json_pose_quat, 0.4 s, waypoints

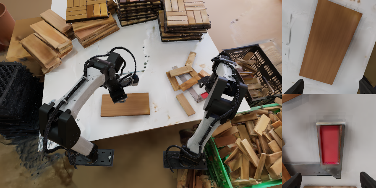R 361 -377 56, -1 1 -100, -89 -46 0, 84. L 279 93 170, 7 -19 -98, -92 -39 1, 81. Camera -92 -32 871, 47 3 -88, 3 -100 -2
{"right": {"position": [0.361, -0.377, 0.056], "rotation": [0.000, -0.855, 0.519, 0.004], "gripper": 0.084}, "left": {"position": [0.279, 0.093, 0.170], "rotation": [0.059, 0.830, -0.549, 0.081], "gripper": 0.081}}

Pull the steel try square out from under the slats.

{"right": {"position": [0.357, -0.373, 0.011], "rotation": [-0.001, -0.855, 0.518, 0.004]}, "left": {"gripper": 0.080}}
